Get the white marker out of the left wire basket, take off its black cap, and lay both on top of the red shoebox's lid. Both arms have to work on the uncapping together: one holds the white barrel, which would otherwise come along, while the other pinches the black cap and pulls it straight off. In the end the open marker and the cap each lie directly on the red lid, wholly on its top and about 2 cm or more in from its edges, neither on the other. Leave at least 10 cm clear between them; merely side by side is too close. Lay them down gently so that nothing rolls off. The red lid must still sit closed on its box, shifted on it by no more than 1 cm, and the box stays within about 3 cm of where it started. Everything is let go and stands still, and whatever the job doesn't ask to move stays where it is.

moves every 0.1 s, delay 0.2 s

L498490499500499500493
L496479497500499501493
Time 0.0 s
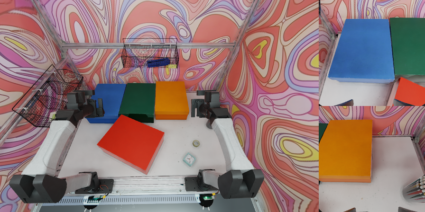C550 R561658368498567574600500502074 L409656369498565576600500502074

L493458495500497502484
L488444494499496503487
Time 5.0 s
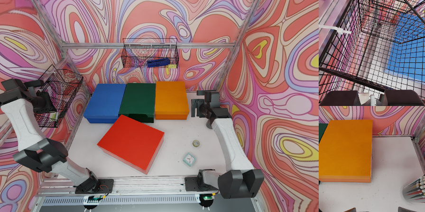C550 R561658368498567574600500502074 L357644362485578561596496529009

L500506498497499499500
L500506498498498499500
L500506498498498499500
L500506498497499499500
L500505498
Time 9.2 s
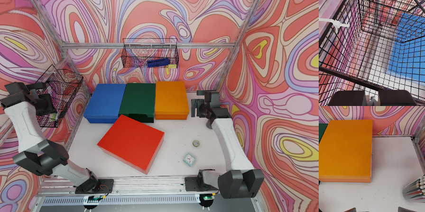C550 R561658368498567574600500502074 L356647363484576563596497529001

L498513497496499497500
L497506500499499499505
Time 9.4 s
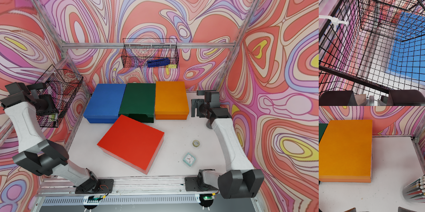C550 R561658368498567574600500502074 L357648362485578561596496529013

L496506499
L496506499
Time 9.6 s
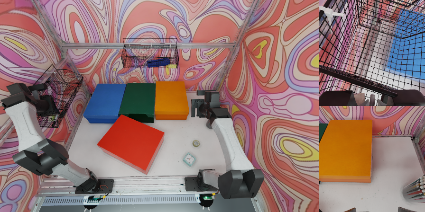C550 R561658368498567574600500502074 L357649362486579560596495529015

L496506499
L496506499
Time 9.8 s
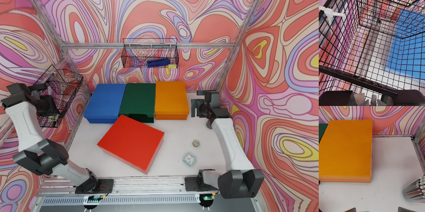C550 R561658368498567574600500502074 L357649362486579560596495529015

L496506499
L496506499
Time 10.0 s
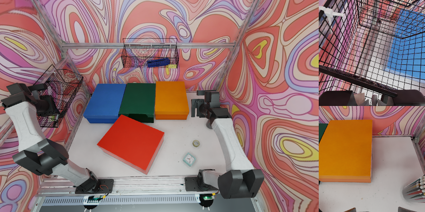C550 R561658368498567574600500502074 L357649362486579560596495529015

L497506499
L497506499
L497506499
L497506499
L497506499
L496506499
L498507500
L499508500
L499508500498499500495
L499508500498500500495
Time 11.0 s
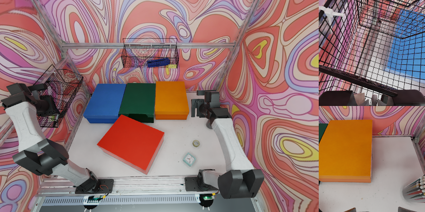C550 R561658368498567574600500502074 L357649362486578561596495529015

L499508500498500499486
L501508501498500498491
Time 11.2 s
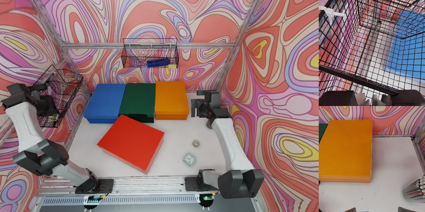C550 R561658368498567574600500502074 L357649362484578560595496530009

L502508501498500498493
L502508501498500498493
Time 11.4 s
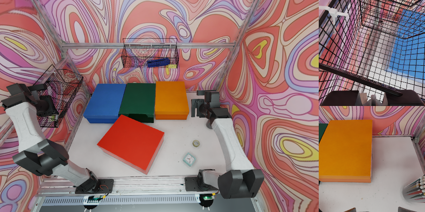C550 R561658368498567574600500502074 L356649362484578560595497530007

L502508501498501498493
L501501501
L501494502
L501484503501501500493
L502476503505501503493
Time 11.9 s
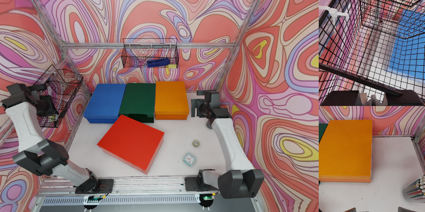C550 R561658368498567574600500502074 L356649362485579559595496530007

L506454506511502508493
L508433510517503513493
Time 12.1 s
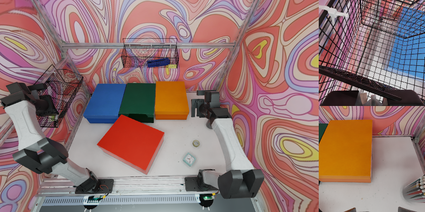C550 R561658368498567574600500502074 L356649362486580558595495530007

L519415511521505515493
L532408510522506515493
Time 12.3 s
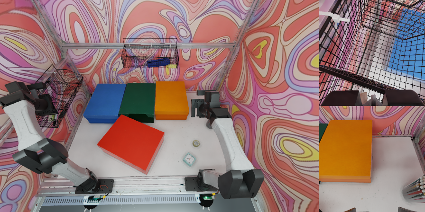C550 R561658368498567574600500502074 L356643363483576562596498530007

L557425505516507509493
L575445500511506503493
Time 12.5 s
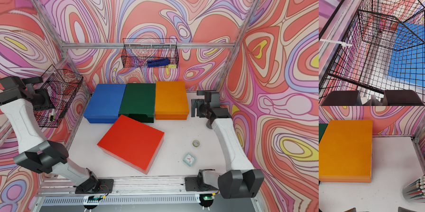C550 R561658368498567574600500502074 L359632366480570569597502526007

R491500495499500503500 L585469496505505497493
R483499489499500505500 L584479495503503494493
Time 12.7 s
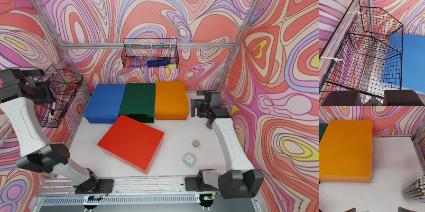C550 R561658368498567574600500502074 L371625367483567572598503520007

R465499478498500511492 L580491491502501491493
R450498468497500516492 L578498488503500487493
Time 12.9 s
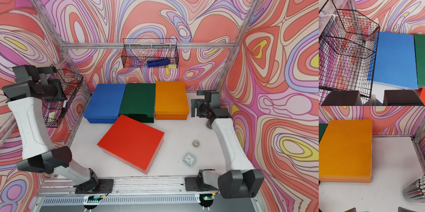C550 R559658367497567574600501503074 L386625368490569572599500514007

R439501460495500521491 L574511484503500483493
R435506456493502524500 L572518485503500480493
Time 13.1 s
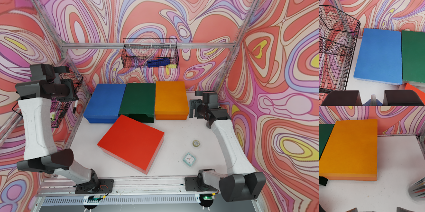C550 R551656363490566574600508506064 L400627367496571570599496510007

R433510455491503525491 L572526484501500477493
R434511455490505526500 L573528484500501475493
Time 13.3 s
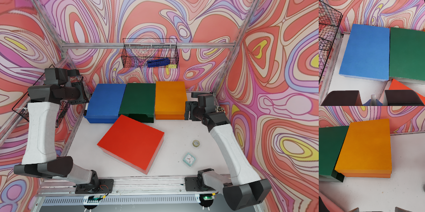C550 R540654356480565574598519509057 L412632366503571570599487508007

R435511455489506526491 L573528483500502474493
R436510457489506525500 L574527482500502473493
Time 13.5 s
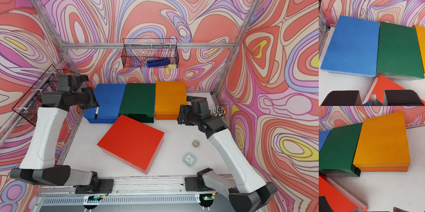C550 R527654349470563571594532511051 L423640364512572569597477507007

R437509459489507525491 L576526481499503472493
R438509460489508524500 L576526480498504472493
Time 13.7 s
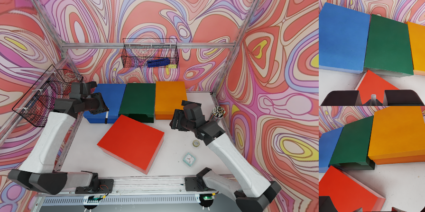C550 R515653341460561568589545512045 L435647363520570568594467506007

R442511465489508522492 L572525481497504473493
R446513470490509519500 L568523481496504474493
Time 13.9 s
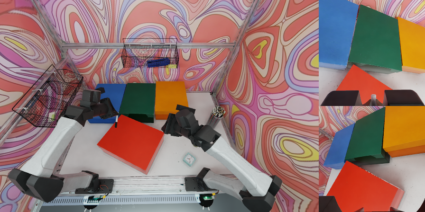C550 R503653333451557566582557512039 L447655361531567567590456504007

R456523487491509512500 L558516483497503477493
R463533500492508505500 L551511484497503479493
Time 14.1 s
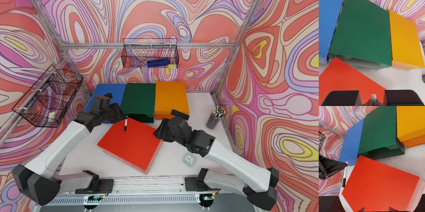C550 R492651327443552564573568510035 L458662360540565565584446503007

R476537508494507499500 L538504487497503483493
R483535507496505497500 L530501489497503487493
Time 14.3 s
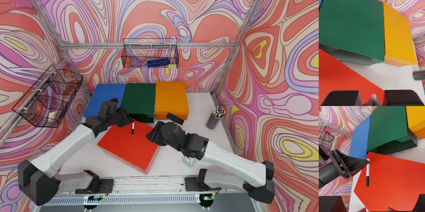C550 R485653327442550564568573506037 L466666358547561564578438502007

R492527503497503496500 L520497492498502491493
R498522501497502496500 L514495494499502494493
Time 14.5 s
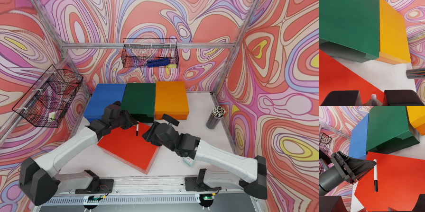C550 R481656328443550565568573503037 L470668357550559563574433503007

R501519499497501496500 L510493495500502496493
R501518499498501496500 L509491496501502496493
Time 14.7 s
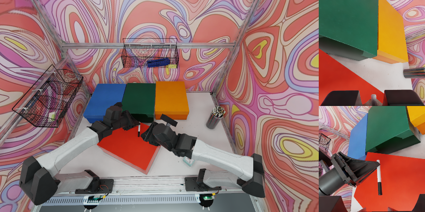C550 R480657329443550565568573503037 L471669356551559563573432503007

R501518499498501496500 L508491496501503496493
R501519499498501496500 L508491497501503497493
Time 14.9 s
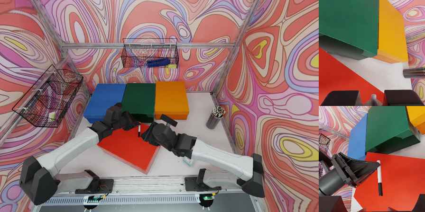C550 R480657329444550565568573502037 L472669356551558563573432504007

R501519498498501496500 L507491497501503497493
R501519498498501496500 L507490497501503497493
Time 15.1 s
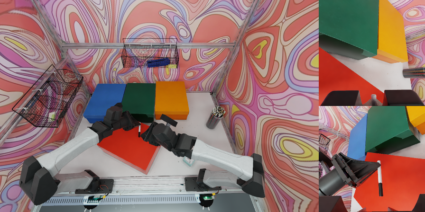C550 R480657329444550566568573502037 L472669356552559563573432504007

R501519498498501496500 L507490497501503497493
R501519498497501496500 L508490497501503497493
R501519498497500496500 L508490497501503497493
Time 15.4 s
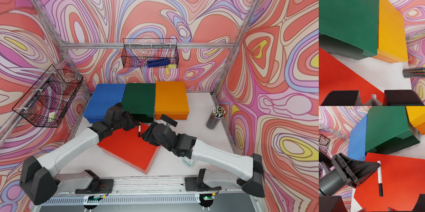C550 R480657329444550566568573502037 L472669356552559563573432504007

R501519498497500496500 L508490497501503497493
R501519498498500496500 L508490497501503497493
R494521505498500496495 L507490497501503497493
R489524511498499496495 L507490498501502497493
R490525510498499495500 L505490499502502497493
